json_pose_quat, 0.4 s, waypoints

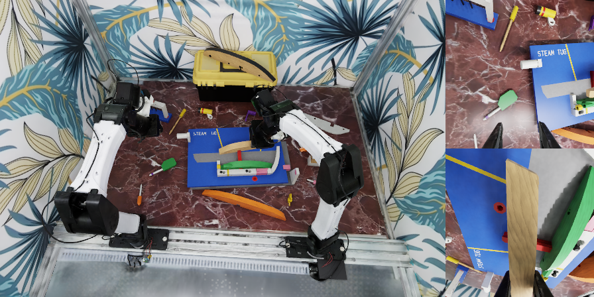R 336 -80 131, 11 28 -95, -96 -23 -18, 20. L 313 259 223, 42 -22 -88, -2 -97 24, 34. Camera -179 10 979, 50 2 -87, 5 -100 1
{"right": {"position": [0.336, -0.080, 0.131], "rotation": [0.146, -0.783, 0.603, 0.040], "gripper": 0.020}, "left": {"position": [0.313, 0.259, 0.223], "rotation": [0.119, 0.969, 0.016, 0.216], "gripper": 0.034}}

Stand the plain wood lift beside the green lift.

{"right": {"position": [0.313, -0.083, 0.104], "rotation": [0.088, -0.736, 0.664, 0.102], "gripper": 0.000}, "left": {"gripper": 0.035}}
